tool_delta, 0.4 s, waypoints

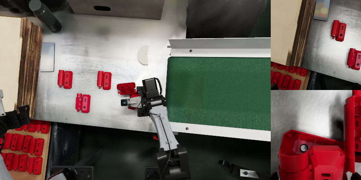R 8 1044 75, -33 94 9, -3 -10 99, 94. L -460 790 24, -9 87 49, 99 1 17, 94. Camera 1083, -1 99 12, 100 1 0

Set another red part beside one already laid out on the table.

R500500500500500500468 L500500500500500500501
